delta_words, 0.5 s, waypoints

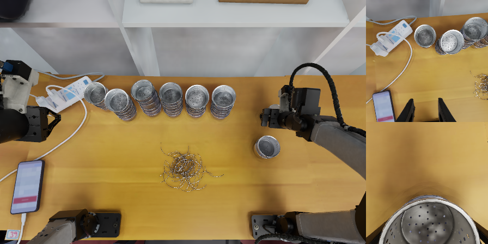R 348 669 271, 4 89 46, 100 -1 -7, 92. L -308 403 162, 3 87 49, 100 1 -7, 33. Camera 699, 0 94 35, 100 0 0

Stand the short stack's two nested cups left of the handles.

R up 2 away 2 tipaway 0 close 20 L right 0 open 1
